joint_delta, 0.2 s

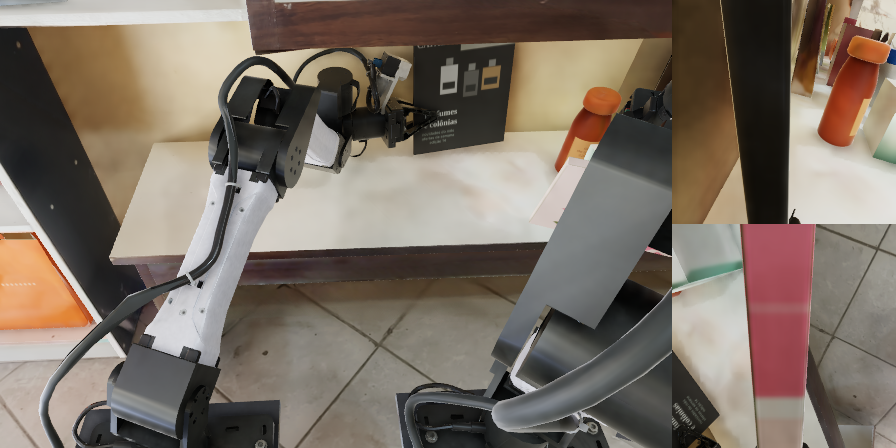R joints -40 62 67 -73 -7 74, 188 -310 216, 37 -14 -92, -84 36 -40, 11. L joints -21 158 108 52 62 -15, 527 -182 81, 12 -99 1, -97 -12 23, 7. Camera -176 14 550, 69 -3 -72, -5 -100 -1

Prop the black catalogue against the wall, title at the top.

R500500500500500500489 L504520515501519499493
